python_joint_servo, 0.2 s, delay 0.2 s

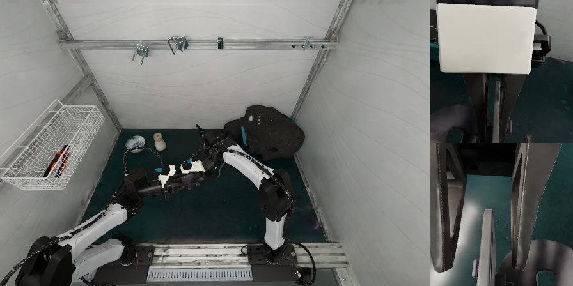R joints 36 106 94 -61 -45 -67, 253 36 193, -26 69 -68, 94 34 -2, 11. L joints -24 60 27 21 47 5, 235 64 221, 32 -94 -15, -94 -33 7, 34. Camera -129 -54 883, 65 -1 -76, -1 -100 0
right.servo_j([0.635, 1.854, 1.633, -1.061, -0.792, -1.161])
right.gripper.move(0.011)
left.servo_j([-0.420, 1.039, 0.463, 0.373, 0.820, 0.095])
left.gripper.move(0.034)

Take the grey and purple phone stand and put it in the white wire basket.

right.servo_j([0.635, 1.854, 1.633, -1.061, -0.790, -1.161])
right.gripper.move(0.000)
left.servo_j([-0.427, 1.045, 0.475, 0.412, 0.793, 0.089])
